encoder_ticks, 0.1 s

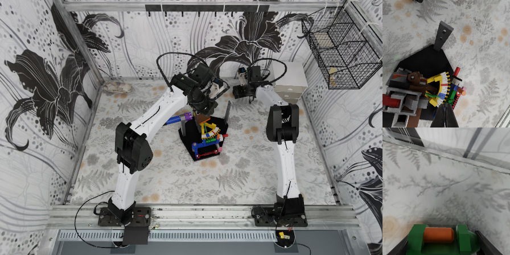R joints 6 151 127 -29 -6 -8, 639 -222 24, 59 17 -79, 28 -96 0, 70. L joints -37 121 123 -66 17 2, 369 -35 209, 17 -46 -87, -71 -67 22, 0. Camera -125 39 903, 52 1 -86, 0 -100 -1
2114,3767,3494,1721,1976,1952,70,1625,3430,3448,1294,2247,2072,0

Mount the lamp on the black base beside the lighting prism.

2119,3708,3479,1694,1989,1921,30,1625,3430,3448,1294,2247,2072,0
